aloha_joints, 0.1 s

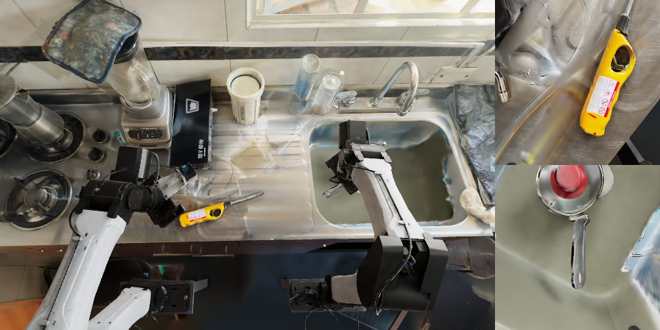R joints -5 94 67 -51 15 52, 326 -312 90, 17 -28 -95, -86 -52 0, 66. L joints -7 72 62 -66 13 45, 240 172 154, 20 -25 -95, -81 -59 -1, 72. Camera 67 -14 841, 37 -1 -93, -1 -100 0
[-0.125, 1.260, 1.084, -1.159, 0.232, 0.786, 0.77, -0.087, 1.642, 1.166, -0.892, 0.265, 0.913, 0.70]

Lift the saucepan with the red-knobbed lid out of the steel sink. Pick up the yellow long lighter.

[-0.174, 1.286, 1.042, -1.125, 0.265, 0.858, 0.76, -0.080, 1.725, 1.104, -0.778, 0.301, 1.007, 0.70]
